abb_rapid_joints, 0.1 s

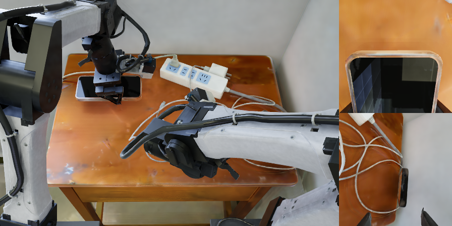R joints 57 82 45 -70 56 44, 207 -170 123, 60 -59 -53, 8 -62 78, 55. L joints -14 123 91 -58 10 75, 390 106 30, -2 -17 -99, -100 -2 2, 79. Camera -114 -1 699, 54 -3 -84, -2 -100 3
T_ROB_R: MoveAbsJ [56.8,82.3,44.6,-70.2,56.3,43.8], vmax, fine, tool0;
T_ROB_R: g_MoveTo 54.5;
T_ROB_L: MoveAbsJ [-13.7,122.5,91.1,-57.7,10.3,75.4], vmax, fine, tool0;
T_ROB_L: g_MoveTo 79.3;

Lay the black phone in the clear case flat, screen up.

T_ROB_R: MoveAbsJ [53.2,80.8,42.0,-72.7,55.5,49.2], vmax, fine, tool0;
T_ROB_R: g_MoveTo 54.7;
T_ROB_L: MoveAbsJ [-13.6,122.6,91.2,-57.6,10.4,75.6], vmax, fine, tool0;
T_ROB_L: g_MoveTo 68.8;
